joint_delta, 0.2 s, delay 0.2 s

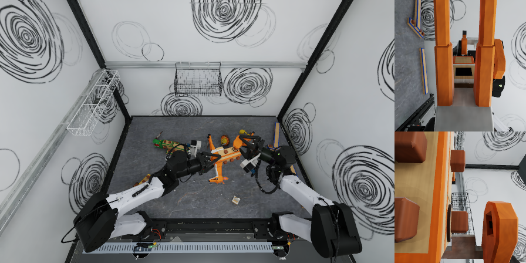R joints 6 68 30 51 -54 -83, 301 -132 294, 47 87 13, -11 -8 99, 62. L joints -46 70 38 28 24 -82, 229 -27 270, 35 -94 -6, -8 -10 99, 32. Camera -126 65 886, 64 -1 -77, 0 -100 1

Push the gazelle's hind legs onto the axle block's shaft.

R501508499491495497487 L498499500506490500486
